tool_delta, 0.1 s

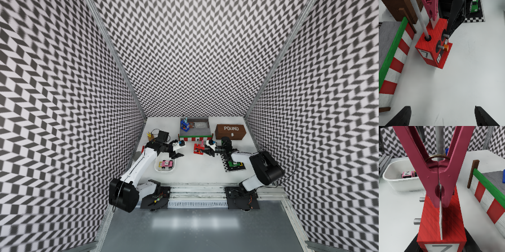R 102 765 390, -94 26 19, 20 -1 98, 34. L -63 705 348, 73 66 19, 16 10 -98, 71. Camera 896, -1 77 63, 100 1 0

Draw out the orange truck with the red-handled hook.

R512514497481500508466 L478498477516497490499
